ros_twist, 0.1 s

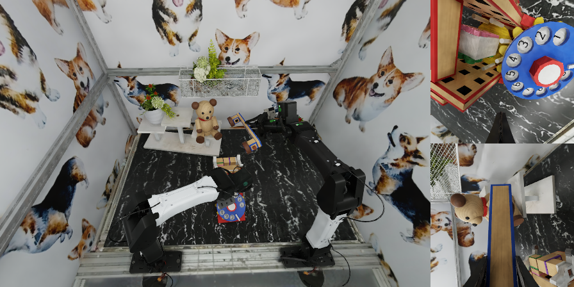R 475 -99 308, 52 75 -42, -15 -40 -90, 31. L 215 39 159, 39 3 -92, -85 -37 -37, 0. Camera -130 71 884, 65 -2 -76, -3 -100 0

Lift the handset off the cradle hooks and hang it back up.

right_twist: {linear: {x: 0.036, y: -0.040, z: 0.043}, angular: {x: 0.57, y: 0.33, z: -0.32}}
right_gripper: {position: 0.000}
left_twist: {linear: {x: 0.000, y: 0.000, z: 0.000}, angular: {x: 0.00, y: 0.00, z: 0.00}}
left_gripper: {position: 0.000}
